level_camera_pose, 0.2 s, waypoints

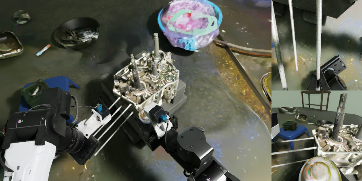R -14 488 261, -63 12 77, 77 -6 64, 46. L -168 526 181, 22 96 17, 76 -6 -65, 5. Camera 738, -6 81 59, 100 8 0
R496622315437512577577494564046 L458631295522596517576494435005

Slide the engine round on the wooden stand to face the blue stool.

R496622315437511577577494564001 L459631295520596520576497436000
